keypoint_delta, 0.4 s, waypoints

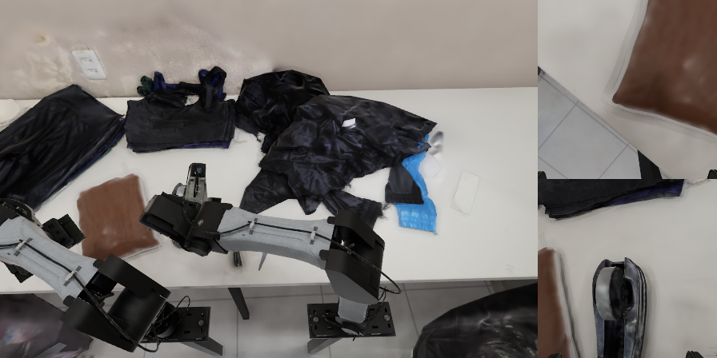R -187 657 357, -24 62 74, 96 28 8, 70. L -480 670 243, -22 95 24, 73 -1 68, 91. Camera 865, -1 84 54, 100 1 0

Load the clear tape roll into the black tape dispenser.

done
